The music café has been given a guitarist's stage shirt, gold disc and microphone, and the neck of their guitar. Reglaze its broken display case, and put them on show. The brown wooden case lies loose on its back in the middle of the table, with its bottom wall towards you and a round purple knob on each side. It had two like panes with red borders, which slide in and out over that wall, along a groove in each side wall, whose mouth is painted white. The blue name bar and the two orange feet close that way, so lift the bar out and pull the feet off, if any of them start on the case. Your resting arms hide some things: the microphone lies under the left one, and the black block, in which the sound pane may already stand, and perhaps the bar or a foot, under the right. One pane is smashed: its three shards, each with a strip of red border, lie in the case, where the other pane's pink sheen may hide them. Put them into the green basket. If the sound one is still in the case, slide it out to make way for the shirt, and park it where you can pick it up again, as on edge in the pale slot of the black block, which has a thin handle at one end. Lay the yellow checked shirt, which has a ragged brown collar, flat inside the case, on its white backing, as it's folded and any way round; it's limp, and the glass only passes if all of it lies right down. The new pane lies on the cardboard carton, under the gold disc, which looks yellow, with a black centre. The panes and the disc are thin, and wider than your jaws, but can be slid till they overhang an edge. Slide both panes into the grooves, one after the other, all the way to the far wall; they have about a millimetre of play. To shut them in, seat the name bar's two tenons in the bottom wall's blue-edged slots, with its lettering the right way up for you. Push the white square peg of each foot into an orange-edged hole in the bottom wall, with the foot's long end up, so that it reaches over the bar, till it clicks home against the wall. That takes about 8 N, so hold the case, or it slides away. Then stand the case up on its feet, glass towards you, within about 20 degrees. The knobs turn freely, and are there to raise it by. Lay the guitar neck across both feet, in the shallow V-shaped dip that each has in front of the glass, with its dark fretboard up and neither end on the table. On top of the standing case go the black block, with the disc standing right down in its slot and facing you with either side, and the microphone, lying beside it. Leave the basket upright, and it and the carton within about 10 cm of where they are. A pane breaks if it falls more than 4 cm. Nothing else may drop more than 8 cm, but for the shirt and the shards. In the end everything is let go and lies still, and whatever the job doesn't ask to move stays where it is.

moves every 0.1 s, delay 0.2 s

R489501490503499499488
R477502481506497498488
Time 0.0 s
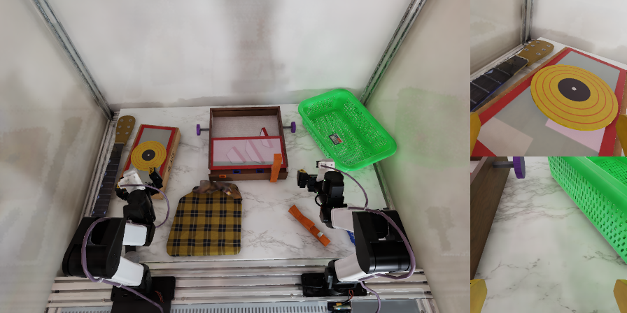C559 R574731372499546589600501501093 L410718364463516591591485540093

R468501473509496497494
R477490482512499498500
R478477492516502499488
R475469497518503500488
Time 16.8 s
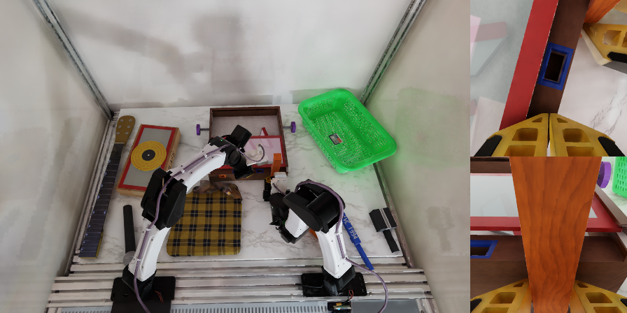C559 R536740371498522598600498502026 L513734371544589512528499404000

R503514488494499495490 L474551481488498517500
R503517486493499494490 L474551481488498517500
R504520483492499493490 L474551481488498517500
R504523480491498492490 L473551482488498517500
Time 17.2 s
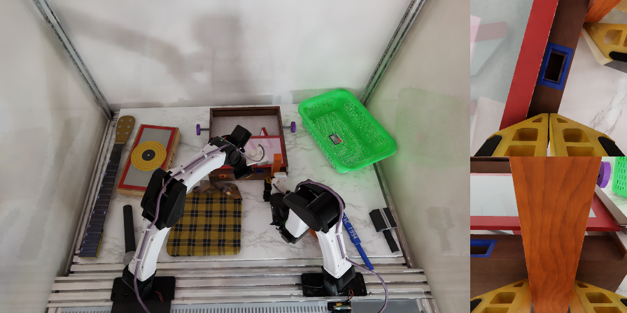C559 R536740370498522598600498502026 L513734371544589512528499404000

R503524478490498492490 L473551482488498517500
R503525478490498492490 L474551482488498516500
R502524481490498491490 L476550482489498515500
R504524487490500491490 L482539487491499511500
R504523489490500492490 L489529491493499507500
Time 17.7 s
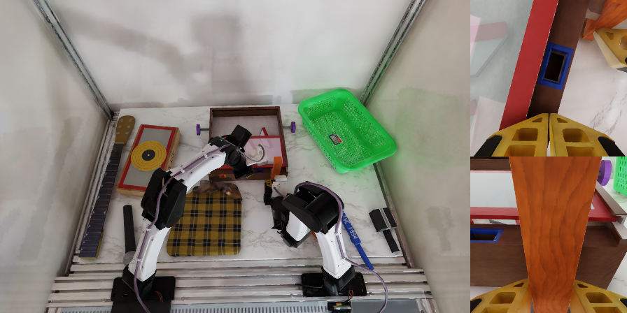C559 R536740367496522597600498504026 L513734371544589512528499404000

R504523489490500492490 L488530490493499508500
R504520490491500493490 L492521492495499506500
R504517491492501493490 L495514495496500504500
R504515491493501494490 L496509497498500502500
R504514492494501494490 L498504499499500501500
R504513492494501495490 L499501500
R504512492495501495490 L500499501500500500500
R503509493496502496490
R503506495497502497490
R503504496498502498490
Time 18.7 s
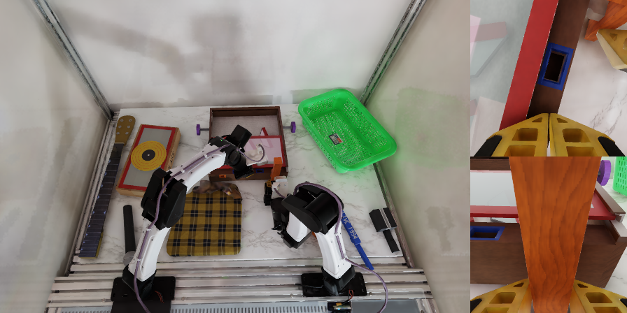C559 R536740367496522598600498504026 L513734371544589512528499404000

R502501497499503499490
R502499498
R502499498
R502500498
R502500498
R502500498
R502500498
R502500498
R502500498
R503500499
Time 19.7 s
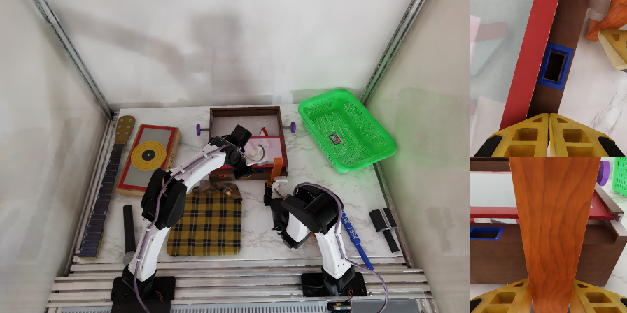C559 R536740366497521598600499504026 L513734371544589512528499404000

R503500500
R503501500
R503501500
R503501500
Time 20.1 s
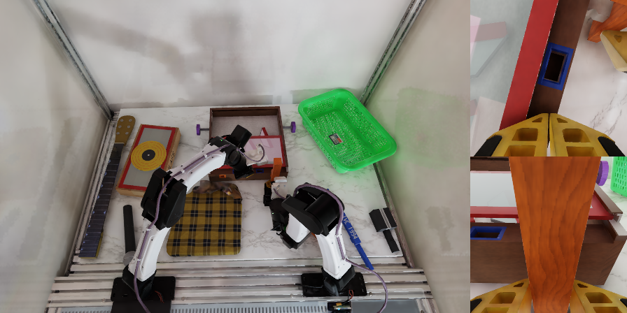C559 R536740366498522597600498503026 L513734371544589512528499404000

R503501500
R502501500
R502501500
hold
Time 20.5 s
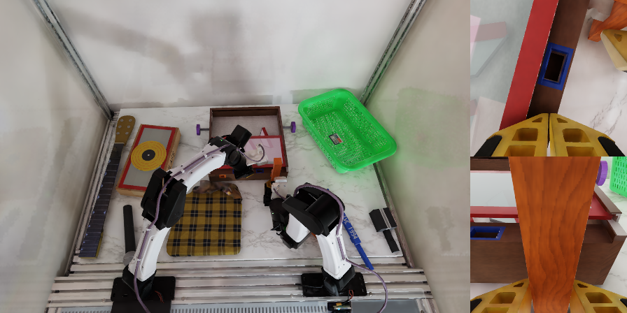C559 R536740366498522597600498502026 L513734371544589512528499404000

hold
hold
hold
hold
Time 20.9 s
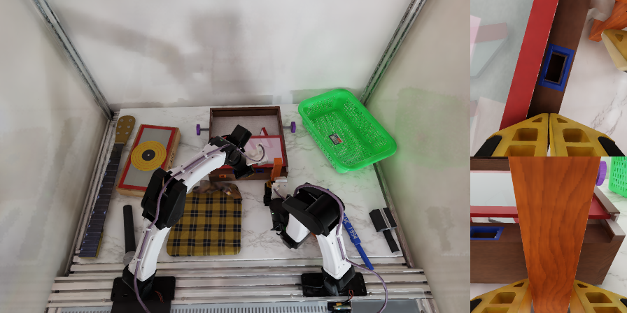C559 R536740366499522598600497502026 L514734371544589512528499404000

R502504492498501499490
R505507484497501497490
R506498478494501494490
R505491475492499492490
R507488476489497490490
R511496476485496486490
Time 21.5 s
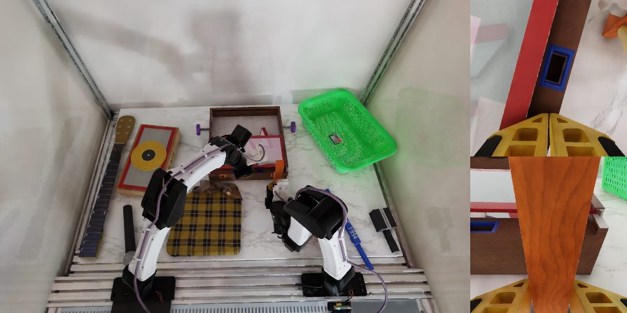C559 R538738362501523597600496500026 L514734371544589512528499404000

R520522475477496479490
R525540474471495474490
R527550476466494473490
R527552477464492473490
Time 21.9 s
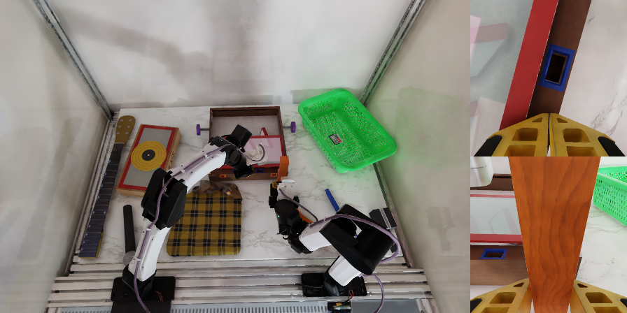C559 R540726358501525597600494501026 L514734371544589512528499404000

R523546479462491476490
R517537482462490479490
R513526485462490483490
R513521483462491486490
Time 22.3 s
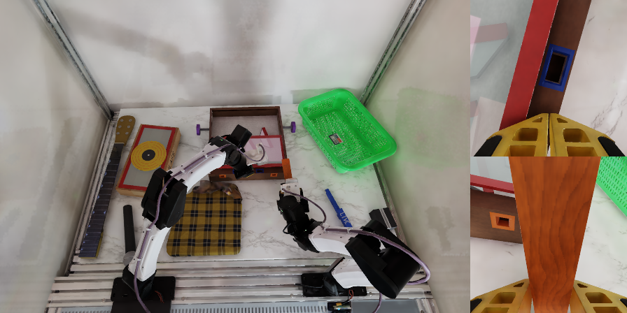C559 R550734353509551586596473506026 L514734371544589512528499404000

R515519478461492488490
R516517474459492489490
R517513470459492491490
R518508467459493493490
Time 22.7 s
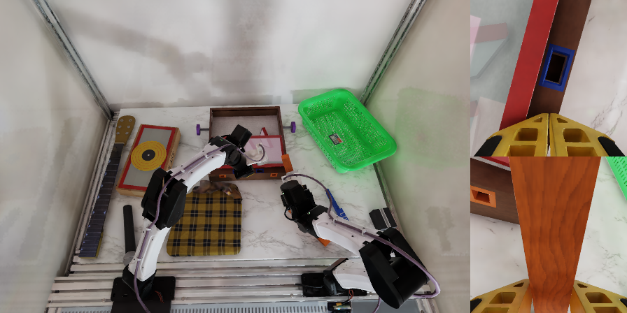C559 R555733354513568572593467514026 L514734371544589512528499404000

R518507464459493495490
R518507462458493496490
R517508461457493498490
R516509459457493499490
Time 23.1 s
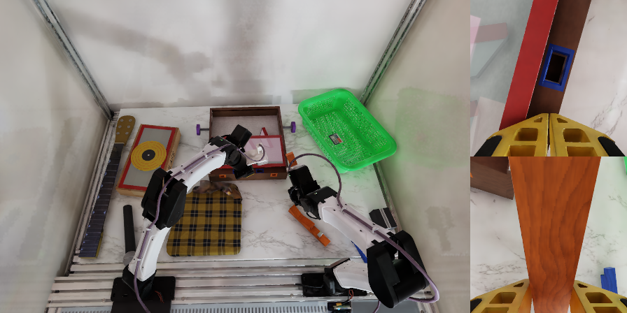C559 R561729351517583553591467524026 L514734371544589512528499404000

R515509458457492500490
R514508457458492502490
R514509456458492503490
R514509456459492505490
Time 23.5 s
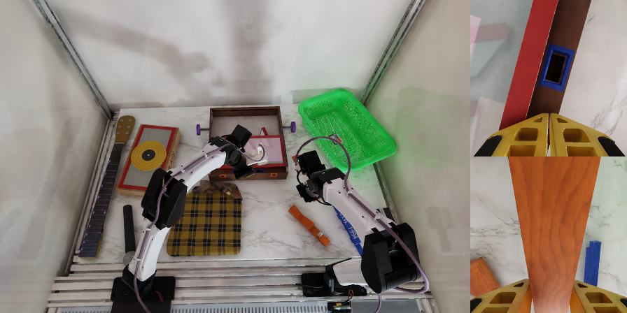C559 R568727348519594529590472533026 L514734371544589512528499404000

R513511457460491506490
R512512459461491507490
R508518465467492508490
R504522470472493508490
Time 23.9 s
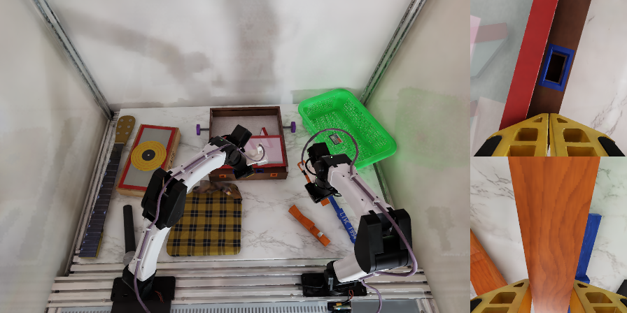C559 R576728343519598502589482543026 L514734371544589512528499404000

R499520474477494508490
R495519475481496507490
R493518475483497507490
R492518475484498506490
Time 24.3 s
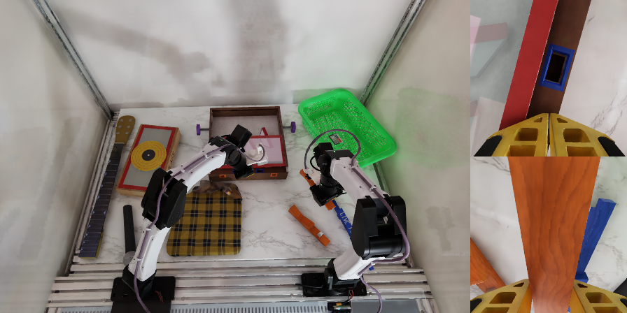C559 R579732341518598491587488548026 L514734371544589512528499404000

R492521475484499506490
R493522476485499506490
R493522477485499506490
R493521478486499506490
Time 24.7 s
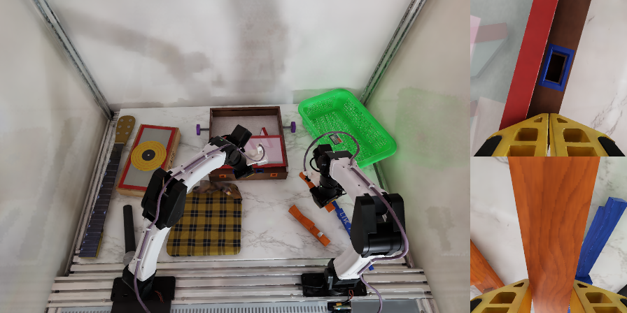C559 R580734340518598489586490549026 L514734371544589512528499404000

R492519479486500506490
R493516479486500506490
R493513478486500506490
R493512478486500506490
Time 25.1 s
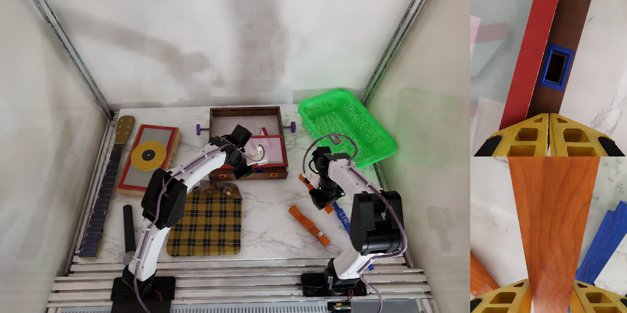C559 R580737340518598488586490550026 L514734371544589512528499404000

R492512477486500506490
R492512477486500506490
R493509478487500505490
R495504482490500504490
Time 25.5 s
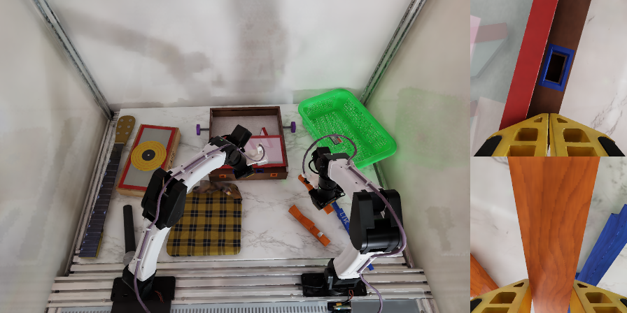C559 R579739339516598485586493550026 L514734371544589512528499404000

R497499485493500503490
R499498488494500501490
R500498491496499500490
R501499495
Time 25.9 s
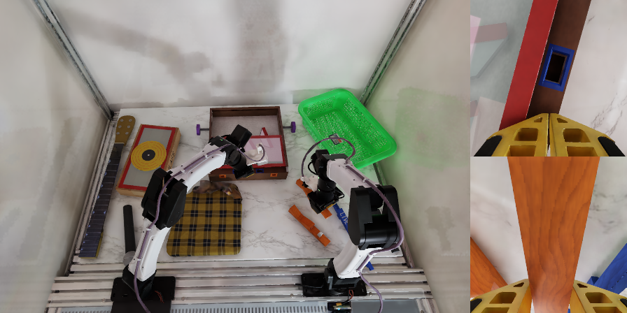C559 R578741336513597479587499550026 L514734371544589512528499404000

R501500498
hold
hold
hold
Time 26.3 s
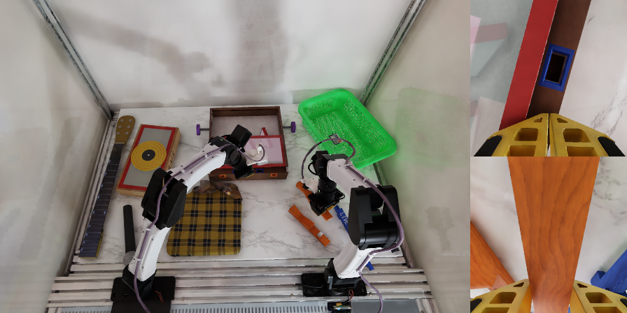C559 R578740334513596476586501550025 L514734371544589512528499404000

hold
R500503502 L497487495499500501500
R500506503501500500490 L495473491497500501500
R500506502 L493460493
R500505503 L492450497500501499500
R500503505 L480457503500500498514
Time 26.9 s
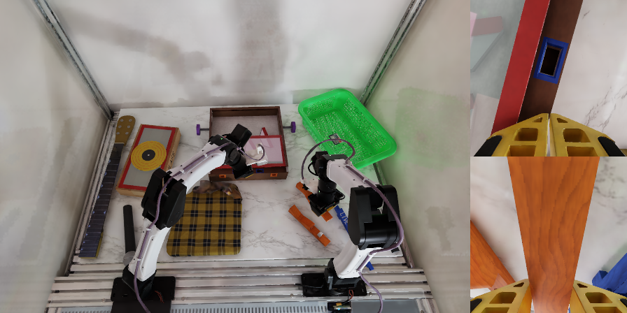C559 R578741333513596475586502550025 L513732370542590509528497404000

R500502507 L467466508499499498508
R500502507 L460473511498498497505
R500502507503500500516 L458473514500497496500
R500502507503500500516 L461471513502497494506
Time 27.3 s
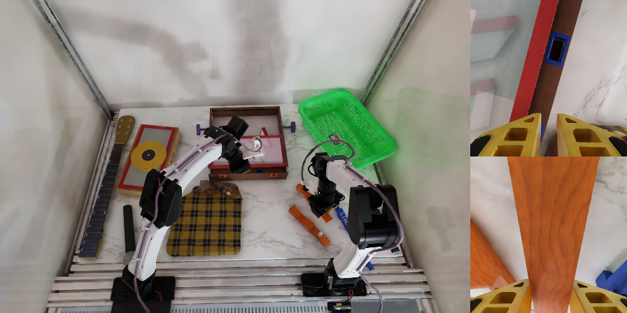C559 R578741332513596474586502550025 L507725372540591508529495404008

R500502507503500500512 L463470512503498493506
R500501504501500500509 L462473510502497494509
R501500500500500499508 L459479508500496495506
R501499497498500499500 L458485506499496496500
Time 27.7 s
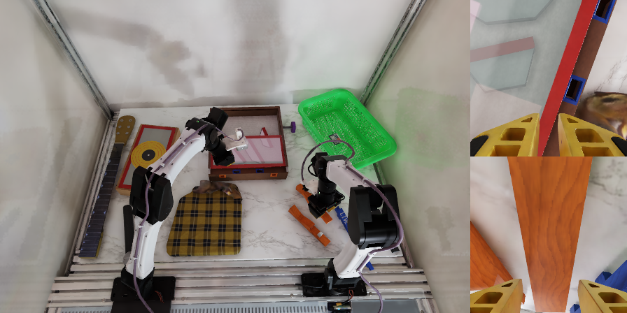C559 R578741333513596475586502551042 L493722379541591510534495406013

R501499497 L472486501499498496500
R500488494497500500500 L473485500499498495506
R500478492496500500500 L471484501500497495506
R500467489494500499500 L465484504500495495500
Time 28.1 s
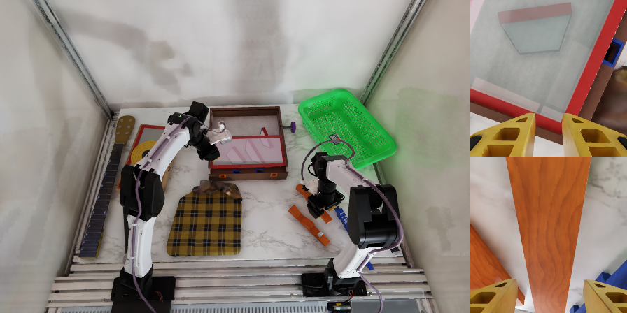C559 R578742333513596475586502551047 L480721384540591511540494409019

R501469492496500499500 L471484503500496495500
R500463497499501500500 L470484503500495496507
R499459500501501500500 L471484502501495495507
R499452505504501500500 L466484505501494495500
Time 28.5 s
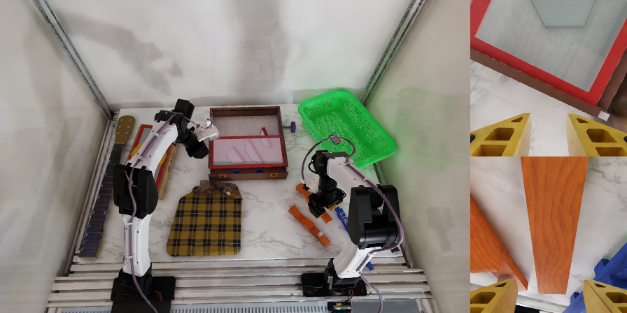C559 R578738332513595471586503550047 L469721387540591512546492411025

R499460502503501499500 L473484504501496495500
R495469510506502499500 L472485504501495496506
R491476520508502500500 L473484504502495496506
R488478534513503500500 L469485507502494495500
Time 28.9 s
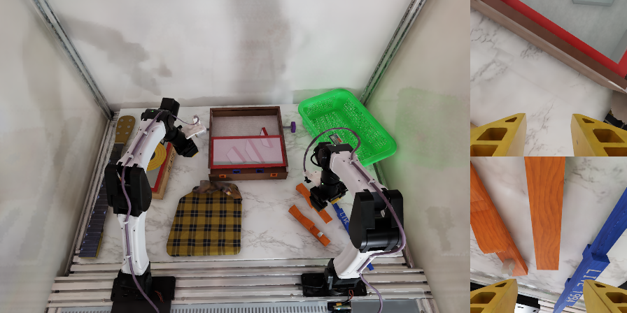C559 R578729335513596475586502550047 L458721389540591514552491415031

R488482532512503500500 L472485507502495495500
R484487534511504501492 L470486508502494496507
R482490538512505501492 L470490507502494496507
R478489547514505502495 L467495506501493496500
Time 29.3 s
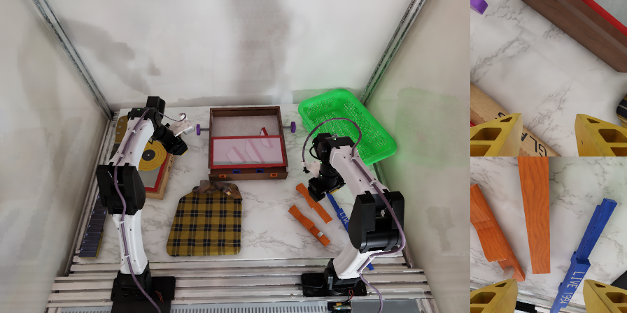C559 R575724343512598485587497550046 L448720392539590517557491419037

R480490541514505502500 L473497505500494496500
R479490543514506504494 L470497506501493496506
R477489544514507505494 L469498508501493496506
R474488551516507506500 L464501509501492496500
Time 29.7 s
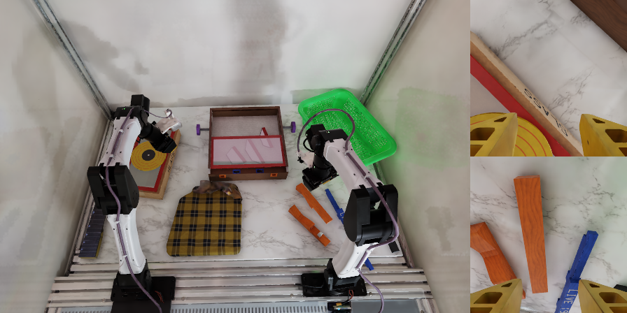C559 R571722352512599493588493547039 L437718394538590522564492423043

R477489542514506505500 L471501508501493496500
R477490542514507506495 L470502507501492496506
R476489545514507506495 L469502508502492497506
R473489552516508507500 L464501511503490497500
